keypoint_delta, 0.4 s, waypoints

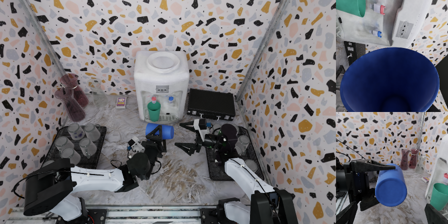R 76 604 393, -97 0 24, 24 1 97, 98. L -7 620 409, 30 -6 95, -25 -97 2, 67. Camera 872, 3 76 65, 100 -4 0

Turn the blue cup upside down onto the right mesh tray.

R452503512497499500503501508 L500500500504517500496483500
